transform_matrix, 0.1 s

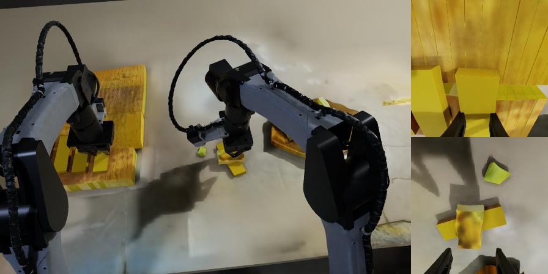R 393 -93 66, 2 0 -100, 100 2 2, 51. L 420 245 55, -2 1 -100, -3 -100 0, 29. Camera 23 22 707, 53 -6 -84, -12 -99 0
right matrix: -0.022 1.000 0.019 0.393 1.000 0.022 -0.001 -0.093 -0.002 0.019 -1.000 0.066; gripper: 0.051
left matrix: 0.999 -0.033 -0.017 0.420 -0.033 -0.999 0.005 0.245 -0.018 -0.004 -1.000 0.055; gripper: 0.029

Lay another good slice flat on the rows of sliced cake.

right matrix: -0.028 1.000 0.006 0.389 1.000 0.028 -0.002 -0.091 -0.002 0.006 -1.000 0.061
left matrix: 0.999 -0.038 0.004 0.424 -0.038 -0.999 -0.003 0.247 0.004 0.003 -1.000 0.058; gripper: 0.026
